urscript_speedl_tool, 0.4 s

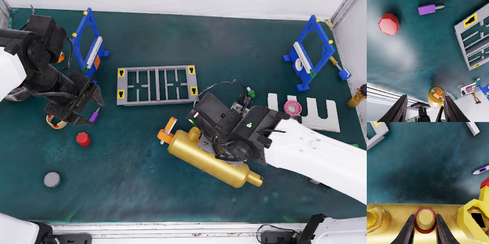R 113 620 247, -3 94 34, 89 18 -42, 29. L -184 571 304, 38 92 4, 47 -23 86, 45. Camera 724, 4 90 44, 100 -5 0

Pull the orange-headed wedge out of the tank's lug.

speedl(in_tool([-0.006, -0.088, 0.021, 0.19, 0.41, -0.51]), a=5) # right
rq_move(255) # right
speedl(in_tool([0.008, -0.036, -0.001, -0.12, -0.31, -0.63]), a=5) # left
rq_move(129) # left
